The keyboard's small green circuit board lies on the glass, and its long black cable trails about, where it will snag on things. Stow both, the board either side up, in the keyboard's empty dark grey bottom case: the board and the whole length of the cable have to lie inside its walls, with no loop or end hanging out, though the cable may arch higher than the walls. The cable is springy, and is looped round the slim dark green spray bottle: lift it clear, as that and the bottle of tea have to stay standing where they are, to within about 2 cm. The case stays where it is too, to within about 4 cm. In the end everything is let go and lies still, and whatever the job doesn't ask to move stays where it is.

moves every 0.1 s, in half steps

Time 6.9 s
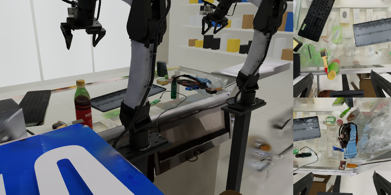C519 R582532583468587539577500563092 L444534475474589538580498560092

R494504497500496500500 L504504500500504500500
R491508495500492498500 L510508503502506500500
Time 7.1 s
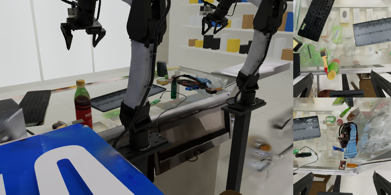C519 R582533583469587538577500564092 L445535475474589537580498560092

R477514487500480498500 L523516507504516500500
R464518482502470496500 L535516512506524503500
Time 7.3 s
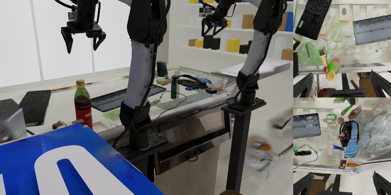C519 R581535582469588536575499566092 L446538475476590536581498559092

R451526474502458496495 L552516516510536503494
R441528469502450496495 L560518521514542504494
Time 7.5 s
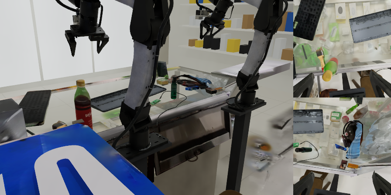C519 R578538580467589533568498574089 L449541476479590539585497553088

R438530464502446496494 L566522524514546504493
R436530464504444496500 L567524526514550504500
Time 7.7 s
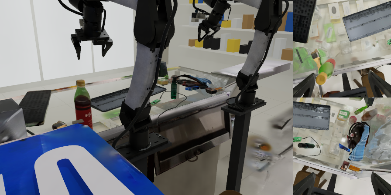C519 R573540578465589528557496582085 L453544477483589542590496544084

R436534464502444496500 L567524526516550502495
R436536464500442496500 L568524524516550502500
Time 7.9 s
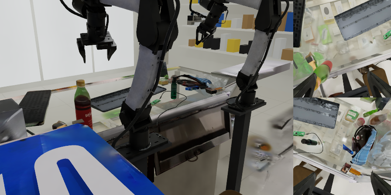C519 R570543576463590525548495588084 L457547478487589545593495536082

R436536464500442496495 L570524524516550502495
R434536464500442498495 L569524526516550502500
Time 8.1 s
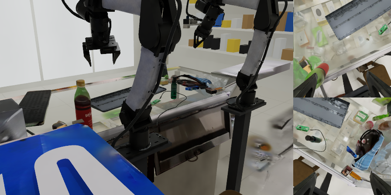C519 R565546573463591519535495594082 L462550479493588548596494526079

R436534462500442498495 L567524526516550502495
R436536460500442498500 L568524524516550502500
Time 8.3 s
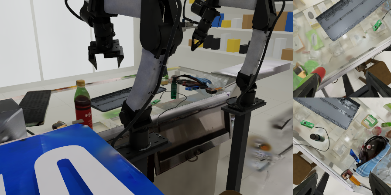C519 R560550570462592512518495598078 L467555481500586550599493512075

R436536460500442498500 L568524522516548502495
R436536460500442496500 L570524522516548502500
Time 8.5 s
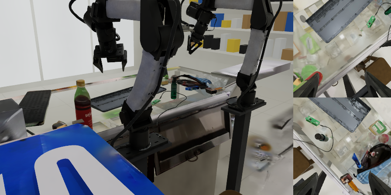C519 R555554567463593506504495600078 L472558482506585552600493501072

R436536460500442496494 L570524522516548500495
R436534462500442498494 L568526522516548500500
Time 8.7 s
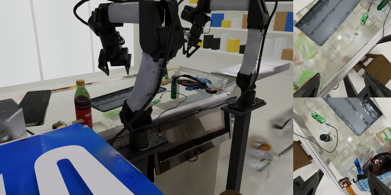C519 R551558564465594500489496599074 L477561484512584552599492490069

R434530464500442500495 L568526522516548500495
R434528464500442500500 L568524520516548500500
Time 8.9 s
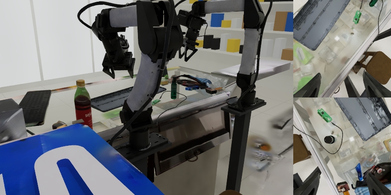C519 R547563562469595494475498597071 L481565485518584552597492479066

R430522464502442502500 L570524518516548500495
R426518465501442506500 L570524518516548498500
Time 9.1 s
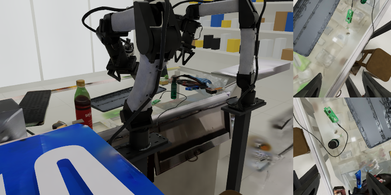C519 R543566559473596489462500592071 L486569486524583551594493468063

R426522463501446506494 L570528520516546498494
R426530461501450506494 L570534522516544498495
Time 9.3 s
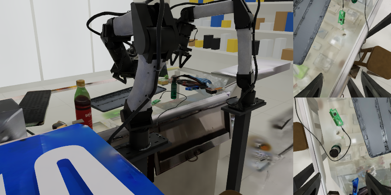C519 R538570556476596486450500586066 L491572488529581551590494458059

R439522467501460506500 L558526517512534497500
R442524465499466508495 L557532513509530495495
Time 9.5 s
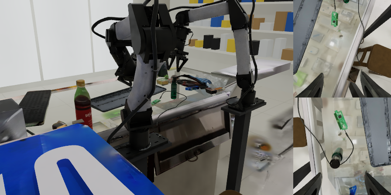C519 R535574553479596483441501581064 L495575489533580550587496450057

R438528464499468508495 L556536517509528495495
R432538458499468506500 L562546517507530495500
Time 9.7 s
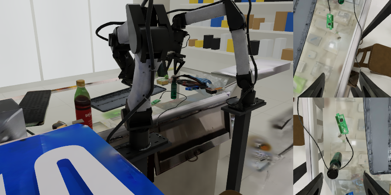C519 R531578551480596482435501576061 L499579491536579550583497444053

R433544454497468506500 L565548516505530495495
R433544454497470506500 L565548516505530495495
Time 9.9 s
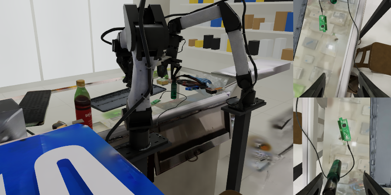C519 R527583547483596480429502571061 L503583492540578548579498438050

R437540456497472506500 L563544513505528495500
R448526466497478506500 L549532508503522494500
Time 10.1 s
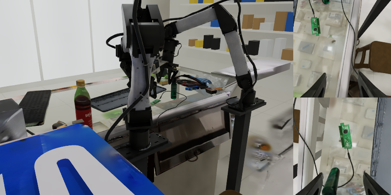C519 R524588544486597479425503566061 L507587494543578545574498433049

R453520470497480506493 L543526507503518494500
R453514474497482508493 L539520509505516495500
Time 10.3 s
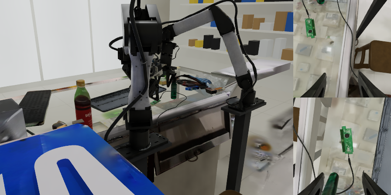C519 R522591543487597478422504563056 L510590494544578544572499430049

R453512474497484508500 L538520506503516494500
R459512475497486508500 L534518504501514494500
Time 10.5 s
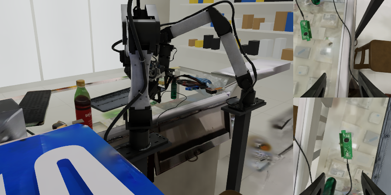C519 R520593541489597477420504560054 L512592495546578543570499428049

R462506479497488508500 L530514503501512494500
R464502482497488508500 L526510503503512494500
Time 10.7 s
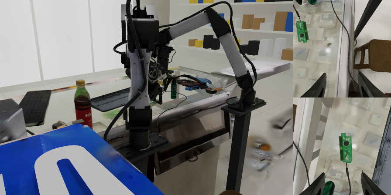C519 R518595540489597477419505558054 L513593495547578542568499427049

R467496486497492508500 L520504502503508492500
R470498484497492508500 L520502502503508492495
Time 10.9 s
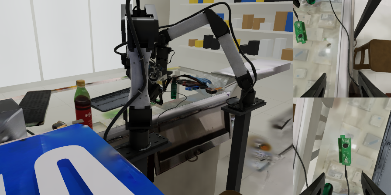C519 R518595540490597477418505557054 L514594496547578542568499426048

R470498484497492508500 L522504503503510494495
R468500484497492508500 L526506503503510494500
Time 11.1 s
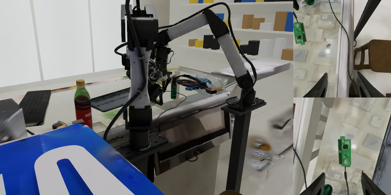C519 R517596539490597477417505556054 L514595496548577542567499426045

R468502482497490508500 L526506501503510494500
R471498487497492508500 L520504500503510494500
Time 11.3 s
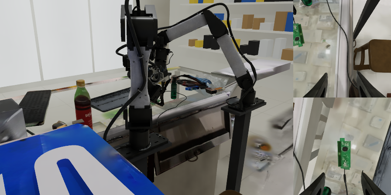C519 R516597538491597477417505555054 L515596496548577541566499425045

R475494487497494508500 L516500500501508494500
R475490491497496510500 L514496500501506494500
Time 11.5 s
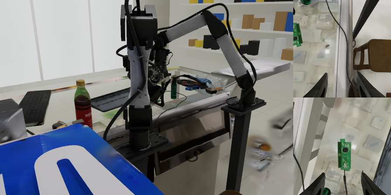C519 R516598538491597477416505554054 L515596496549577541566498425045

R475490491497496510500 L514494500503506494500
R477490489497496508500 L514494500503506494500
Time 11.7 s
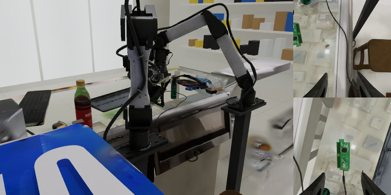C519 R515597538490597477416504554054 L516596496549577540565498424045

R479490489497496508500 L514494500503506494500
R483492490497496506500 L512494501502506496500
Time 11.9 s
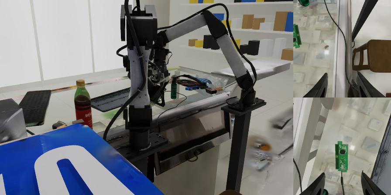C519 R514597538488596476415503553054 L516596496550577540565498424045

R489496493 L508496501
R494498497 L504498500
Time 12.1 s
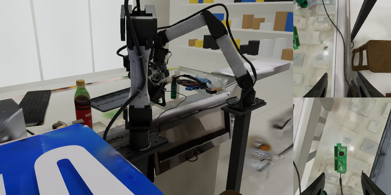C519 R513596537488596476415502553054 L517596496551576540564497423045

hold
hold
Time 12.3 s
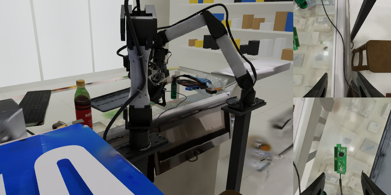C519 R513596537488596475415502553054 L517596496552576540563497423045

hold
R500506498 L504504504
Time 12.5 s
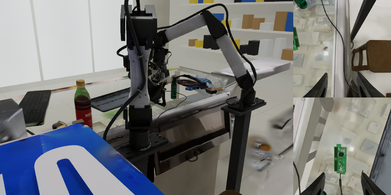C519 R513596537487596475415502552054 L517596496552576540563498422045

R501510494 L507508505
R502524486500502500500 L515522506
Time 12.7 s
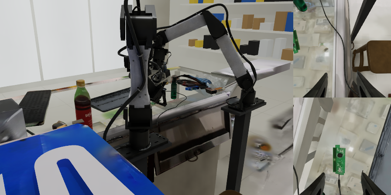C519 R512596537485596476415500552054 L519596497552575541562500421045

R508536481 L519534506
R518538482497504492500 L512534497494494499500
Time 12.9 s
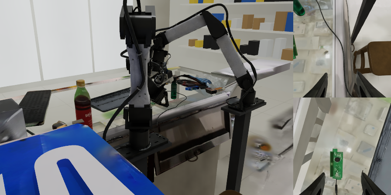C519 R510598536484596476414498551054 L521597498554574541560501420045

R522538486497506490500 L504536496492490501500
R517536492499506492500 L500534500494490503500
